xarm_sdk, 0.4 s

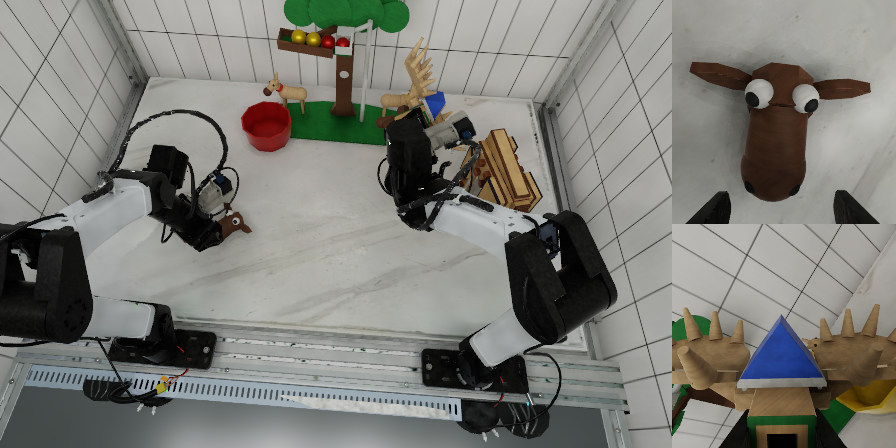R 432 -168 239, 96 -22 -17, -27 -52 -81, 31. L 241 260 60, 19 -21 -96, -62 -78 5, 64. Camera -147 -41 847, 48 3 -88, 7 -100 1
right.set_servo_cartesian([431.5, -168.5, 239.4, -102.1, -33.8, -96.2])
right.set_gripper_position(287)
left.set_servo_cartesian([241.4, 260.2, 60.1, 177.2, -16.1, -37.8])
left.set_gripper_position(588)

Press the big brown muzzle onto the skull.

right.set_servo_cartesian([431.5, -168.6, 239.4, -102.0, -33.9, -96.3])
right.set_gripper_position(0)
left.set_servo_cartesian([259.6, 249.3, 75.8, 180.0, -24.6, -45.6])
left.set_gripper_position(587)
